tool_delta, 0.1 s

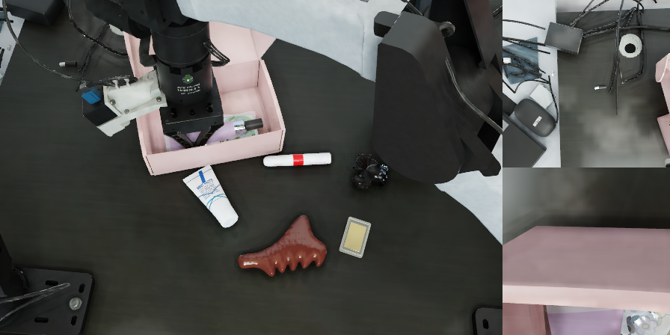R -76 527 319, -3 99 -13, -22 12 97, 29. L -298 258 400, 5 89 46, 100 -1 -9, 92. Camera 556, 0 89 46, 100 0 0

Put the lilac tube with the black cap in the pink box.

R501504490499504500513 L500500500500500500500
